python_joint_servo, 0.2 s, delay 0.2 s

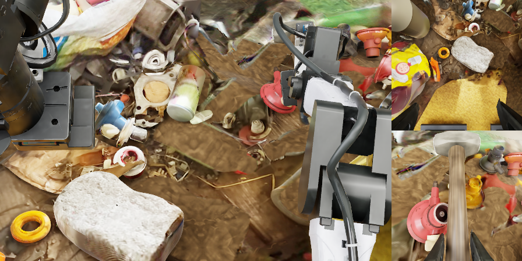R joints -12 147 120 -9 3 -14, 670 -318 104, 79 -21 -57, -9 -97 22, 30. L joints -16 78 100 -85 -6 -14, 276 113 348, 48 -1 -88, 0 -100 1, 92. Camera -125 -2 735, 72 -10 -69, -7 -100 6
right.servo_j([-0.205, 2.559, 2.095, -0.149, 0.045, -0.247])
right.gripper.move(0.030)
left.servo_j([-0.275, 1.359, 1.748, -1.475, -0.111, -0.244])
left.gripper.move(0.092)

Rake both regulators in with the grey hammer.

right.servo_j([-0.230, 2.523, 2.005, -0.106, 0.042, -0.391])
right.gripper.move(0.000)
